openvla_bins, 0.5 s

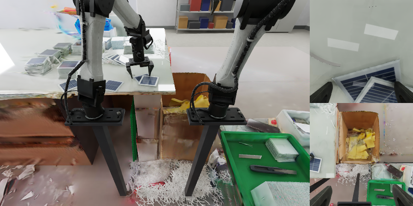R 273 -363 591, 1 37 93, 100 -2 0, 92. L -77 -153 820, 4 76 65, 98 -16 14, 92. Camera 1205, 0 -77 -64

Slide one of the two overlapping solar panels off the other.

128 128 128 128 128 128 252 126 117 114 127 150 147 156
